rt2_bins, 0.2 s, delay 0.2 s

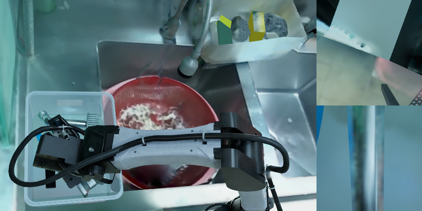R 279 23 357, 28 -7 -96, 18 -97 13, 22. L 270 478 621, 44 -2 -90, 1 -100 3, 92. Camera 75 193 1175, 28 -45 -85, -46 -84 29

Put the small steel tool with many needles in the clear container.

0 128 128 128 128 127 128 164 128 128 128 128 128 128 0
